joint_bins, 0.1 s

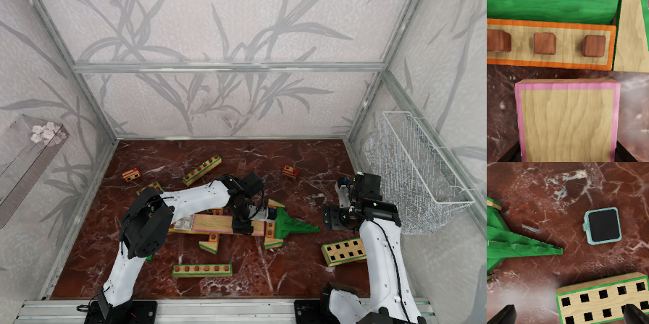R joints -14 59 52 -59 -5 -13, 230 -347 171, 42 0 -91, 0 -100 0, 82. L joints -51 125 97 -50 11 43, 269 -74 48, -2 -27 -96, -100 9 0, 63. Camera -130 -57 876, 64 0 -77, 0 -100 -1

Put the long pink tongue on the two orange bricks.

128 128 128 128 128 128 223 128 128 131 124 127 127 59
